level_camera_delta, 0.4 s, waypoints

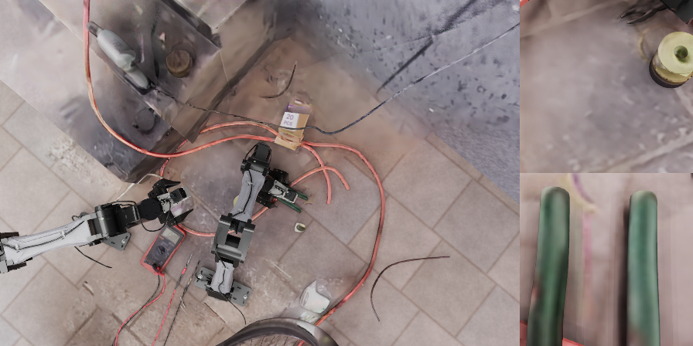R 76 1184 19, 55 76 -34, -48 -5 -88, 92. L -240 1014 5, 63 72 30, 43 0 -90, 91. Camera 1205, 0 100 8, 100 0 0

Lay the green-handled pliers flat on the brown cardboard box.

R508502502504499498501 L499501500500499500501
